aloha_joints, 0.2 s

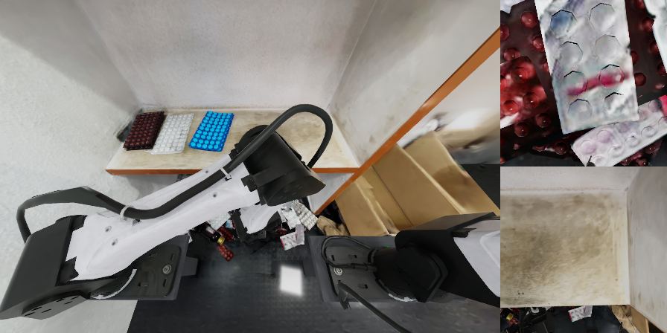R joints 16 79 101 -84 9 14, 281 -175 690, 49 -1 -87, 0 -100 1, 43. L joints -65 172 58 32 -9 -65, 139 -4 46, 21 -6 -98, 1 -100 6, 3. Camera 1 1 688, 58 1 -81, 0 -100 -1
[-1.143, 2.998, 1.007, 0.559, -0.153, -1.143, 0.03, 0.275, 1.371, 1.754, -1.464, 0.153, 0.240, 0.47]

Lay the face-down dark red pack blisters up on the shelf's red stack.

[-1.125, 3.068, 1.054, 0.545, -0.123, -1.119, 0.03, 0.275, 1.371, 1.754, -1.464, 0.153, 0.240, 0.46]
